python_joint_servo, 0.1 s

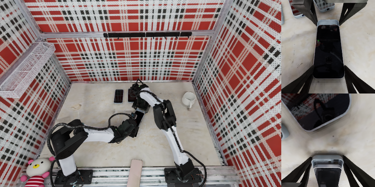R joints 28 142 124 -71 0 52, 430 -76 16, 1 0 -100, -40 -92 -1, 74. L joints -55 107 51 6 -21 -23, 296 -17 21, 63 -30 -72, -42 -91 1, 71. Camera -119 -69 881, 64 -1 -77, -1 -100 0
right.servo_j([0.490, 2.475, 2.168, -1.241, 0.000, 0.900])
right.gripper.move(0.074)
left.servo_j([-0.961, 1.864, 0.884, 0.108, -0.361, -0.396])
left.gripper.move(0.071)

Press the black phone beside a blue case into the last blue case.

right.servo_j([0.486, 2.491, 2.202, -1.261, -0.008, 0.906])
right.gripper.move(0.070)
left.servo_j([-0.964, 1.864, 0.885, 0.114, -0.363, -0.397])
left.gripper.move(0.060)
